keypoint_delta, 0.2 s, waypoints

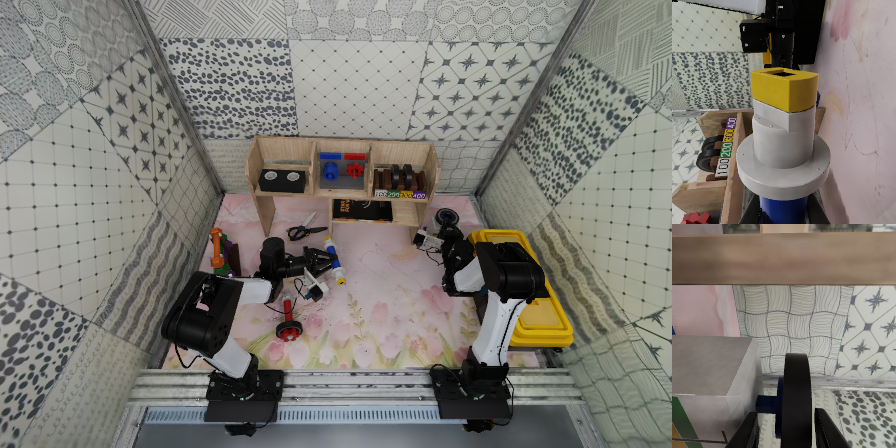R 398 760 602, 10 5 99, 0 -100 5, 36. L 1 714 427, 96 12 25, -11 99 -5, 24. Camera 881, 1 78 62, 100 -1 0

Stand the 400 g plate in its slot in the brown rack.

R498498499500455504501527499 L500501501503475500498522497
